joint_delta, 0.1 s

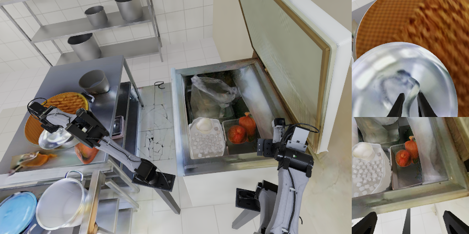R joints -13 36 44 -60 -12 -15, 193 -253 529, 63 8 -77, 12 -99 0, 92. L joints 78 134 125 -39 4 2, 140 853 498, 20 64 -75, 96 -29 1, 19. Camera -220 -49 1243, 55 25 -80, 24 -96 -14

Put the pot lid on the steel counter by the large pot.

L477523501580459478481
